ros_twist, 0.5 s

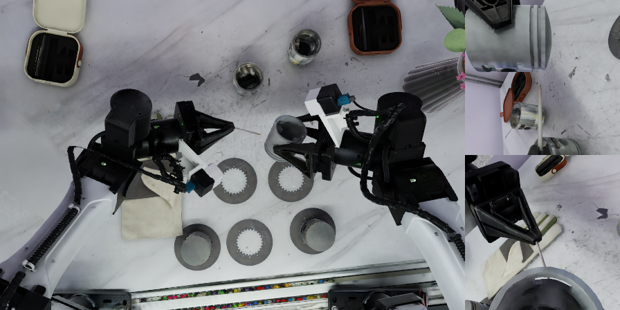R 338 -96 168, 21 89 -40, 74 -41 -53, 58. L 357 8 143, 17 -93 -33, -51 20 -84, 2. Camera 274 12 865, 5 -2 -100, -1 -100 2

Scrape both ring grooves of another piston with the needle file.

right_twist: {linear: {x: 0.000, y: -0.001, z: -0.001}, angular: {x: 0.00, y: 0.00, z: 0.00}}
right_gripper: {position: 0.017}
left_twist: {linear: {x: -0.012, y: -0.017, z: -0.004}, angular: {x: 0.01, y: 0.00, z: -0.02}}
left_gripper: {position: 0.000}
